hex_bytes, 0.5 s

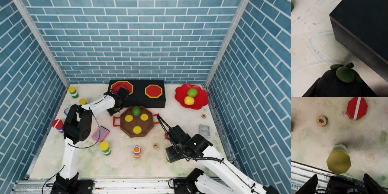R 163 757 258, -9 97 24, 94 0 33, 73. L -213 836 577, -31 87 38, 76 -1 65, 55. Camera 890, 1 77 64, 100 -1 0

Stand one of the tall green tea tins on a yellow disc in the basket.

80080080080080080034986D86D5CD6787FCB129A8
